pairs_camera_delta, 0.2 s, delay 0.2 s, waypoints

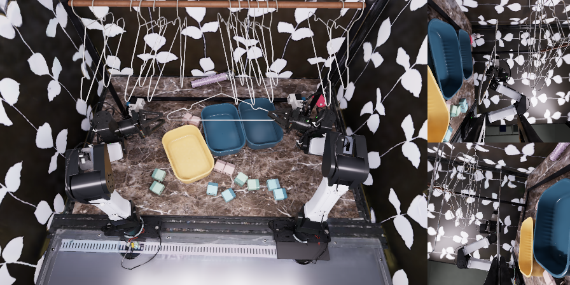R 216 -106 924, -93 -33 14, 1 36 93, 3. L -191 -86 888, 95 -28 15, 0 -47 -88, 36. Camera 961, 0 -49 -87

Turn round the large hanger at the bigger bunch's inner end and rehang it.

R: position x=+8 y=-4 z=+4 rotation rx=-6.9 ry=-3.7 rz=-2.8 grip=-3 | L: position x=+0 y=+0 z=+0 rotation rx=-0.2 ry=+0.4 rz=+0.3 grip=+1
